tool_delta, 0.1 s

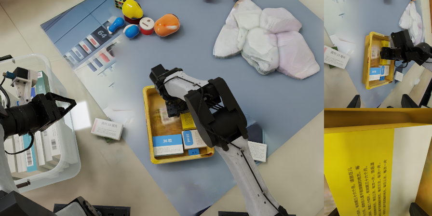R 101 936 333, 38 92 2, 92 -38 11, 73. L -237 632 231, 53 70 48, 73 -67 17, 48. Camera 971, 0 94 34, 100 -1 0

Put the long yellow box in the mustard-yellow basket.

R505516474497503498499 L500500500500500500499
